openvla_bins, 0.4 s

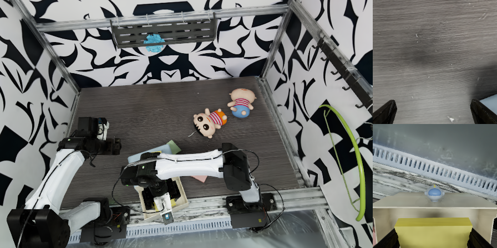R -82 291 744, 11 74 66, -93 31 -19, 73. L -336 100 871, 3 13 99, 100 -1 -3, 87. Camera 909, -2 -55 -83

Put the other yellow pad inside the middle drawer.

128 139 153 162 118 134 169 129 129 128 128 129 128 255
